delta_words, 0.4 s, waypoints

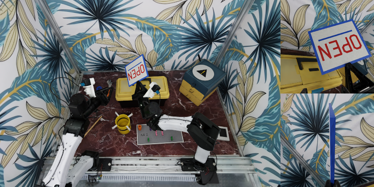R -24 643 503, -25 -28 93, 66 65 37, 4. L -172 612 442, 56 11 82, 70 -59 -40, 36. Camera 974, -2 83 56, 100 2 0

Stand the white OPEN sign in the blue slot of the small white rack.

R left 40 up 15 away 5 tipnear 10 ccw 8 tipleft 38 close 4 L up 28 away 2 tipnear 8 ccw 16 tipright 23 close 1
